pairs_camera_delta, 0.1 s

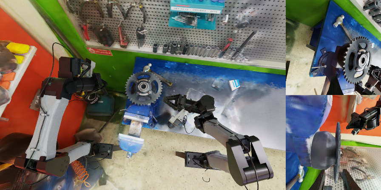R 114 24 720, -96 -24 15, -8 -28 -95, 31. L -177 -53 680, 51 -9 85, 80 -31 -51, 0. Camera 890, -4 -33 -94

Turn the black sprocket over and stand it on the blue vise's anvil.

R: position x=+21 y=+9 z=-19 rotation rx=-2.9 ry=-2.0 rz=-0.8 grip=+3 | L: position x=+0 y=+0 z=+0
